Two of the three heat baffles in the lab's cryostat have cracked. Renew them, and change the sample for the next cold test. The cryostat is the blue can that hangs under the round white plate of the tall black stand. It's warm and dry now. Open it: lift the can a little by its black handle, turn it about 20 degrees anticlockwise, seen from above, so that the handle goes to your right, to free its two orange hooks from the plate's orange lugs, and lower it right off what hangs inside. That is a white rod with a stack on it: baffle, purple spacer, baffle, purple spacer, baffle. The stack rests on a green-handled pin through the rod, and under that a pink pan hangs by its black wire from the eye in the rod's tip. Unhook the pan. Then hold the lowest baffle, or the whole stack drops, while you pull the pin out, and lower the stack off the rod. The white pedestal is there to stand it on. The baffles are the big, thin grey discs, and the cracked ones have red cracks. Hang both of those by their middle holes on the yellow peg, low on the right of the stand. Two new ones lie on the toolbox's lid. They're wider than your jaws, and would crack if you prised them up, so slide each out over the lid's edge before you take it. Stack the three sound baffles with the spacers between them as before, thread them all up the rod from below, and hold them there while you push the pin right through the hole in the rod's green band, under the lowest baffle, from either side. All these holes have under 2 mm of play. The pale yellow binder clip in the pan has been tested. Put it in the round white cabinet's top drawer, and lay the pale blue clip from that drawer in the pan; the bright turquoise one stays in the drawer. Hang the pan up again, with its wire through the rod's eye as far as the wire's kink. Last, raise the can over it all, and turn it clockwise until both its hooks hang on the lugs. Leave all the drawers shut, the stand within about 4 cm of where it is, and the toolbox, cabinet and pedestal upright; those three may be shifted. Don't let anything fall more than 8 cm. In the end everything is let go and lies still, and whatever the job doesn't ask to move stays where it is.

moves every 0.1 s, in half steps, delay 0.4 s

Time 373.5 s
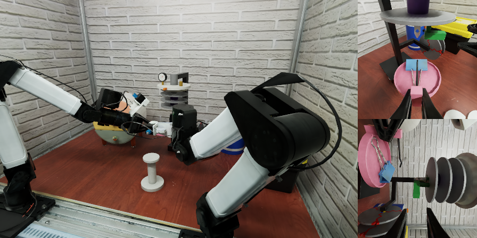C519 R503558419495499600497400498028 L477571430587535535538498408014

L513448509509500487490
L512450507509500487490
L512452507509500487490
L512452507509500487490
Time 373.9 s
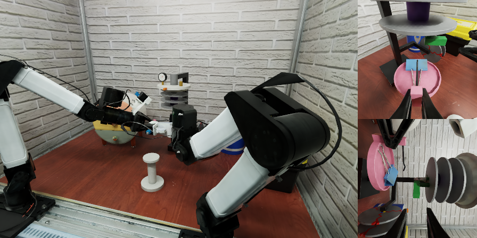C519 R503558419495499600497400498028 L479569431587534535538498408014

L510454508507500488490
L508462506508498490490
L503474503504498493490
L500486502
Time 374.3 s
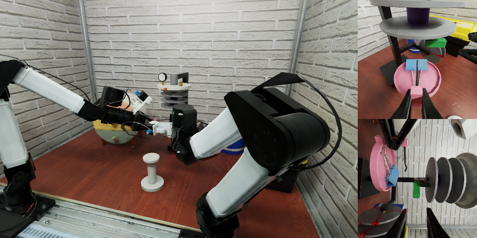C519 R503558419495499600497400498028 L479569431587533535538498408014

L498492500
L498492500
L498494500
L498494500
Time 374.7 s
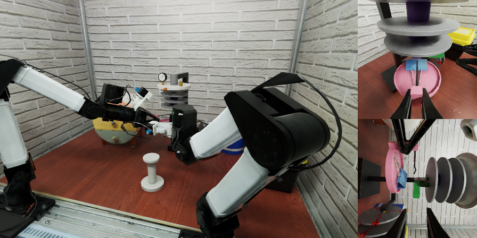C519 R503558419495499600497400498028 L481564432589529536538499408014

L498494500
L500494498
L498496500
L500496500
L500496498
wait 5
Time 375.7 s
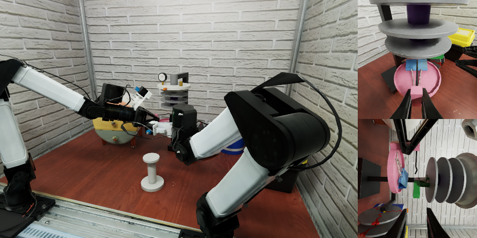C519 R503558419495499600497400498028 L481564432589528537538499408014

L502502501
L502500501
L505498503
L507498502
L507500504
L507504502
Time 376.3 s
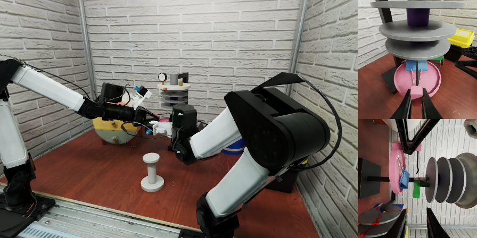C519 R503558419495499600497400498028 L481563432589527537538499408014

L507508504
L507512502497500505490
L507516502496500507490
L505518503495500505490
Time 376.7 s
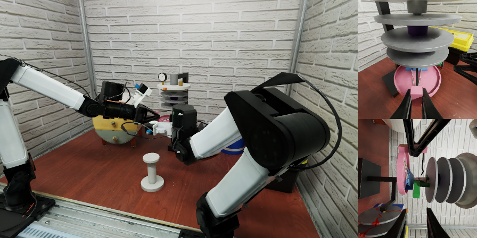C519 R503558419495499600497400498028 L482560433589525537538500408014

L505518503497502505490
L505520503
L503520503
L503520503
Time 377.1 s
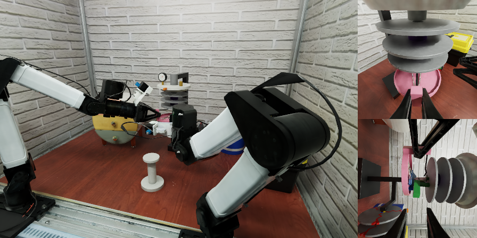C519 R503558419495499600497400498028 L483559433589525537538500408014

L503520503
L503518503
L500512502
L500504500
hold
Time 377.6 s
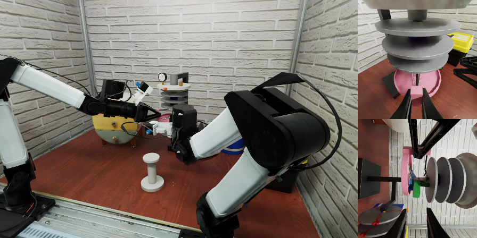C519 R503558419495499600497400498028 L483559433589526537538500408014

hold
L502500500
L504500501
L506500500
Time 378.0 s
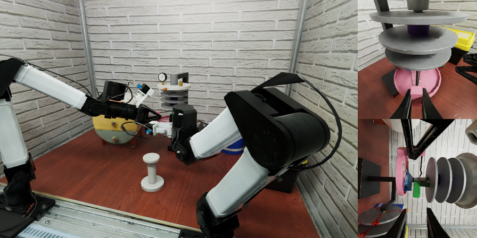C519 R503558419495499600497400498028 L483561433589527537538499408014

L509500502
L509500502
L509500502
L506500500
L504502499
L504502499
L504502501
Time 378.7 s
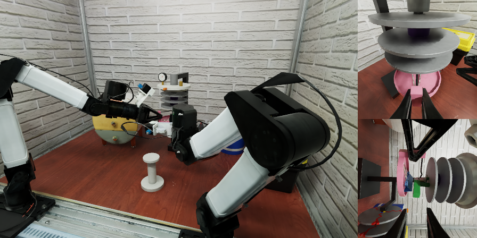C519 R503558419495499600497400498028 L484561434589527537538499408014

L504502501
L504502501
L504502499
L504502499
L504502501
L504502501
L504502501
L504502501
L504502501
L504502499
L502504500
L502506500
L500508498
L500508498
L500508498
L500508498
L500508498
L500508498
L500508498
L500508500
L500508500
L500508498
L500506498
L500506498
L500506498
L500506498
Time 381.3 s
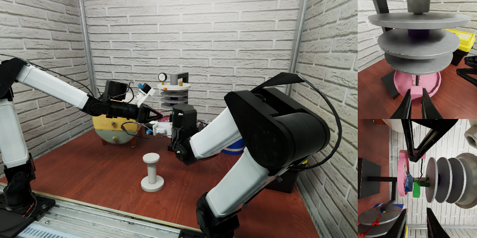C519 R503558419495499600497400498028 L484561434589527537538499408014

L500506498
L500508498
L500508498
L498510499
L498510499
L498508499
L496500501
L496500501
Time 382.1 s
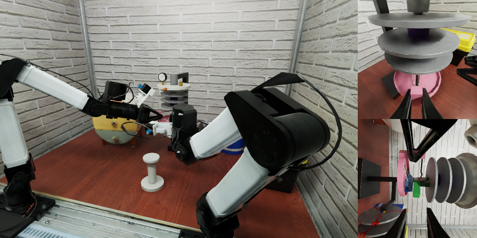C519 R503558419495499600497400498028 L484561434589526537538500408014

L496500501
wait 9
L501500498
L504500499
L504500501
L505500503
L507500502
L509500504
L512500505
L512500507
L515500509
L517502508
L519502510
L519502510
L517502508
L514502507
L514502507
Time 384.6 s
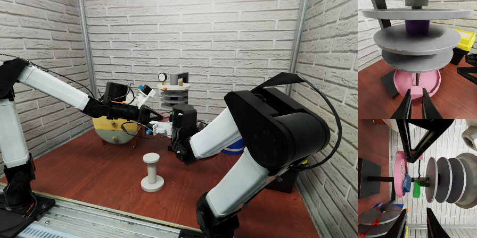C519 R503558419495499600497400498028 L485562433589527537538500408014

L514502507
L510502506
L505500503
hold
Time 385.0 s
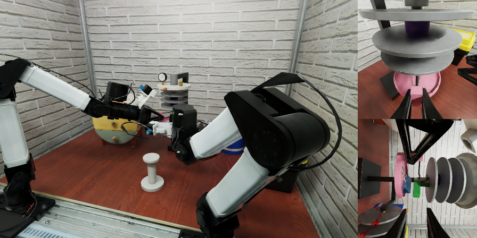C519 R503558419495499600497400498028 L486562434589527536538499407014

hold
hold
hold
hold
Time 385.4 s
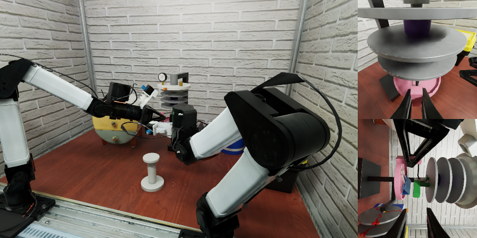C519 R503558419495499600497400498028 L487563434589527536538499407014

R512504499498504515500 L500500502500498500517
R527510499496510532500 L500498500500498500517
R543514497494514543500 L500498500500500500514
R552516495495516547500
R550516493496516540500 L489496499
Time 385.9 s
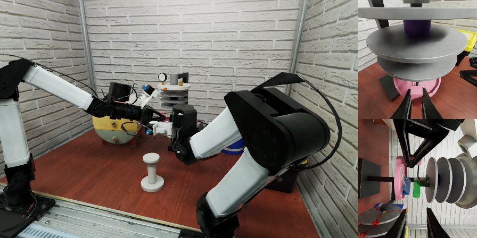C519 R503558419495499600498400498028 L487563434589527536538500407014

R542514493497512536500 L478498495
R540516494497512536500 L469498491
R546518492495514538500 L461500485
R542518493497514536500 L445496477500500500500
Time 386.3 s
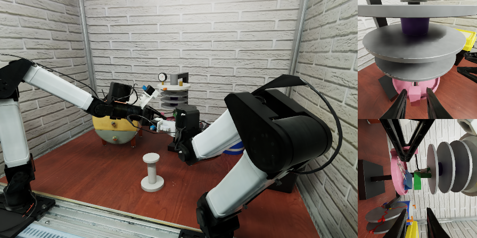C519 R508559419500500600515401500028 L488563434589528536538500407029

R536516495496512534500 L434494476498502500500
R536520495496512534500 L425492472
R540520496497514536500 L424494468
R538518494499514535505 L428494469500502500500
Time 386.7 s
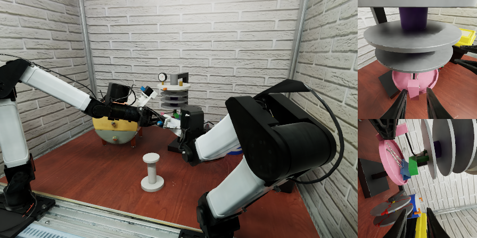C519 R515561419507502600531405499028 L485563432589528536538499407029

R534518495498512533505 L430494470
R536520495499512535500 L451498479
R540520496499514537500 L469504485
R534518497499512535505 L485514489
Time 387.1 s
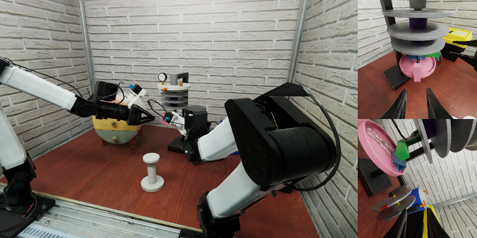C519 R521562419514505599545411498029 L475561430589528537539499408029

R529518499498510533505 L487520491
R527518501498510533500 L487516491
R532516504499512537500 L490514492
R529514507501512535500 L490510492
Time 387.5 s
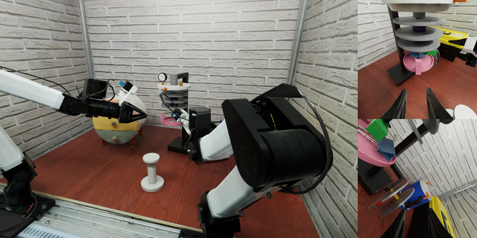C519 R527565419521508597558419494033 L469558428589526538539499408029

R523512509500510533500 L495500495
R522508513501510535500 L497496497
R527504518503512536500 L500496498
R526500520503512536508
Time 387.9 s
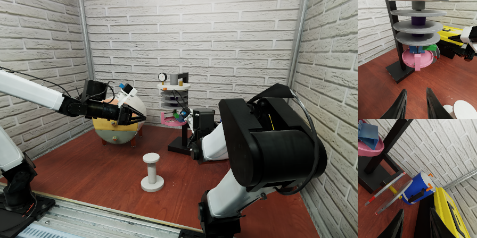C519 R533568418527513595569429490037 L468560427589529536538498408029

R521502519504510532508
R520502520503510534505
R524504523503512536500
R522504523503512534500
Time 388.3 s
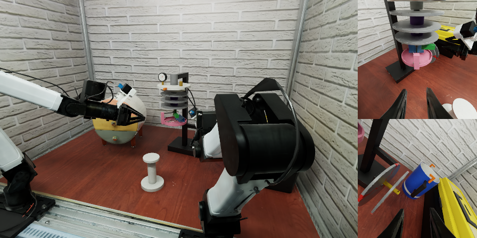C519 R537572419532519593578440486039 L468560426589528536538499407029

R518504522504512532500
R518508522503512534500
R521510528503514536500
R521508528503514534505
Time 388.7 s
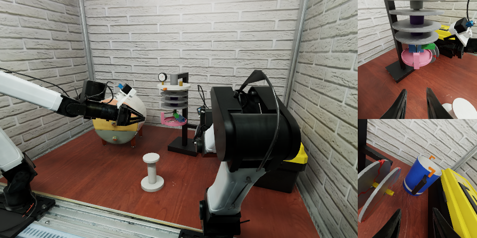C519 R541574421535524591585450481045 L468560426589528536538499407029

R517506525502512531505
R517508527502514532500
R520512530503516534500
R518514530502516532500
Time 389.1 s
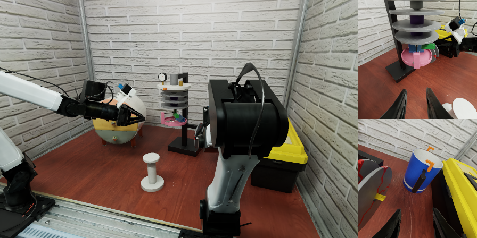C519 R545578424538531587590465473046 L468560426589528536538499407029

R515514525502514531500
R513512526502514531500
R513512528501514529500
R511512528501514527500
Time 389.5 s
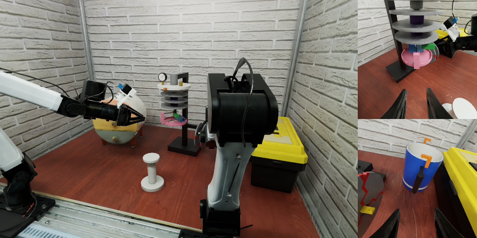C519 R548581428540537584592478466049 L468560426589528536538499407029

R507510521501512520500
R505506519502508516500
R505502519501506512500
R506498523501506510500
